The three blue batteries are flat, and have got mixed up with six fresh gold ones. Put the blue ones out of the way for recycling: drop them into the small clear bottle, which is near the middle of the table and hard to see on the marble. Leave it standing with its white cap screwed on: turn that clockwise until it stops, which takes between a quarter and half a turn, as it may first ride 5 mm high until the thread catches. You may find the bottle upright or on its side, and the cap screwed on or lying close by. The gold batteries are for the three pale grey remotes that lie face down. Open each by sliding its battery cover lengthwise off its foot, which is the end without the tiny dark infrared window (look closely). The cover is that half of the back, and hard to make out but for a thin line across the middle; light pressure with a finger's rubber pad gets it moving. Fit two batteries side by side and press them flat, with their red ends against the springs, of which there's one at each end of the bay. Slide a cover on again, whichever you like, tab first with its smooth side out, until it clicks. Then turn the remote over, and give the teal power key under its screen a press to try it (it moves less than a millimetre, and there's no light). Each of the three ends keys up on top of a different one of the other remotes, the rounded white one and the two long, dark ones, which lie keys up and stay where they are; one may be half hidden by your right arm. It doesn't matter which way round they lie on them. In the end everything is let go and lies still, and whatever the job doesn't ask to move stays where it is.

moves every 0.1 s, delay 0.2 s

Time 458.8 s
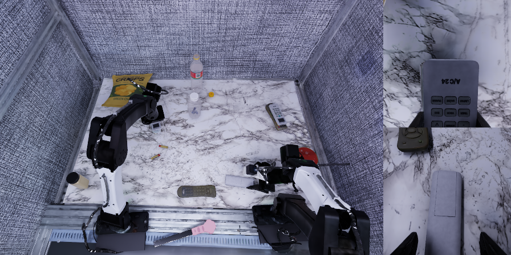C559 R553710310430571512512495599063 L450713385492595530596500526045

L498500496
L498500496
L498500496
L498500496
L498500496
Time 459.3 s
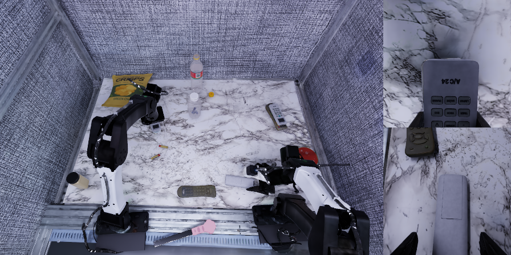C559 R553709309429570510512498599063 L450713385492595530596500526045

L498500496
L498500496
L499500497
L499500498
hold
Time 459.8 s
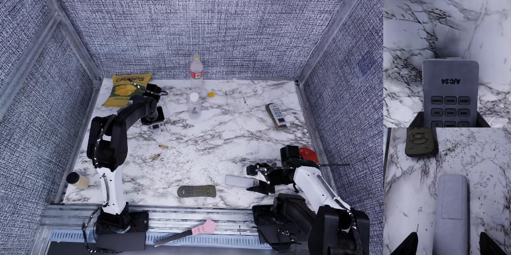C559 R553709309429570510512498599063 L449713385492595530596500527045

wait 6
L501499500500500500522
L501499500500500500522
L501499501500500500517
L504495508503501499500
L505495510504501499500
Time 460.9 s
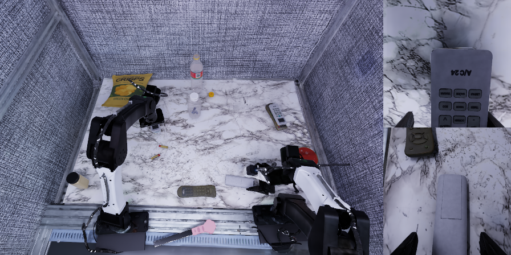C559 R553709309429570511512498599063 L448714382490596526596503527065

L505495510504501499500
L505495510504501499500
L504495510504501499500
L504491508503500499500
L503489505
L503487497
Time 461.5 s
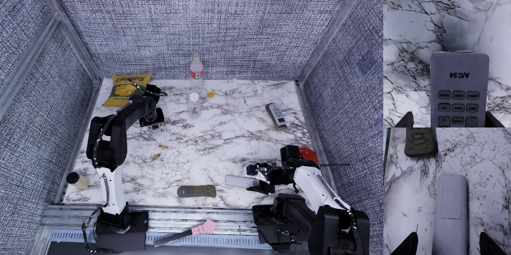C559 R553709309429570511512498599063 L448713383490596528596502527066

L503487488
L503489482
L504490480
L504495481
L502500484
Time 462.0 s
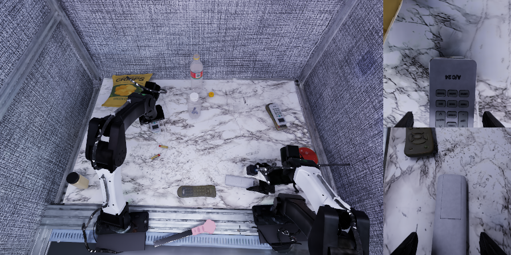C559 R553709309429570511512497599063 L449709384491595531596500528066

L500502488
L499502489
L499502489
L499502489
L499501491
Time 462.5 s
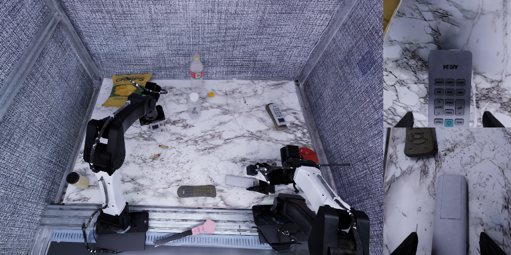C559 R553709309429570511512497599063 L450708383491595531596500528066

L500499494
L501498498
L500499499
hold
hold
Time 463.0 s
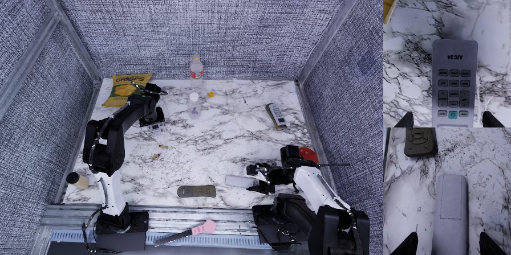C559 R553709309429570511512497599063 L450708380491595528596501528066

hold
L501501501501501500460
L502501502501501500460
L503500504501501500460
L504499506502501500474
L504499507502501500485
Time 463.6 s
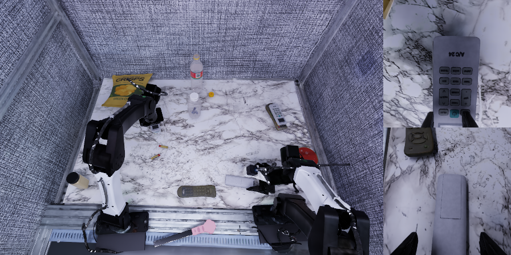C559 R553709309429570511512497599063 L450709379491596528596501528021

L503499507
L502499507
L502499507
L502500507
L502501507
L502502507
L501504505
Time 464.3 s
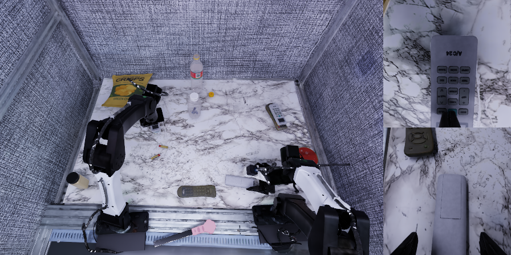C559 R553709309429570511512497599063 L450708380491595528596501527000

L501505504
L501505503
L501505502
L501505501
L501506501
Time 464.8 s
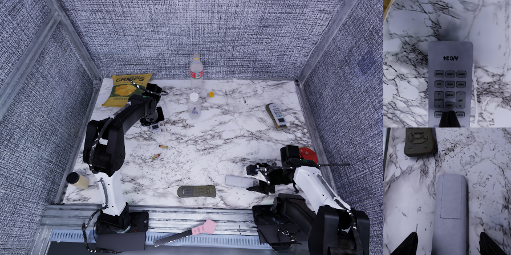C559 R553709309429570511512497599063 L451708381491595530596501527000

L501506501
L500506500
L500506500
L499504499
L500503499
L499500500
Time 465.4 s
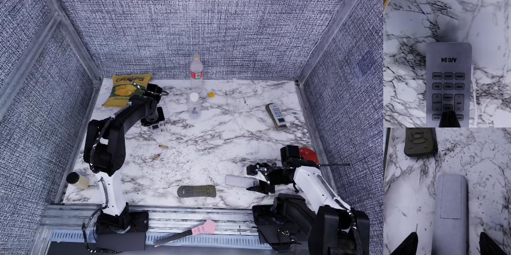C559 R553709309429570511512497599063 L451709381491595530596501527000

hold
L500502500
L499503500
L499504500
L499505500
L499509495498500500500
L498513490495500500500
L497518483492500501500
